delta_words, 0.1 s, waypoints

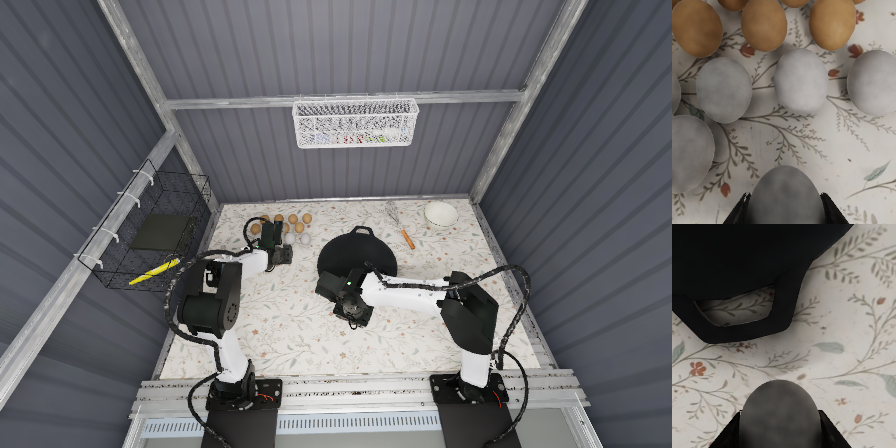R 38 828 324, 2 99 13, 91 4 -41, 41. L -211 837 567, 2 80 60, 100 0 -3, 41. Camera 890, -1 77 64, 100 2 0

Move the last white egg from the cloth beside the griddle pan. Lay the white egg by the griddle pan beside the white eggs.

R left 38 down 6 near 5 tipaway 2 cw 4 tipright 1 close 3 L left 10 down 9 away 26 tipaway 1 ccw 2 close 4
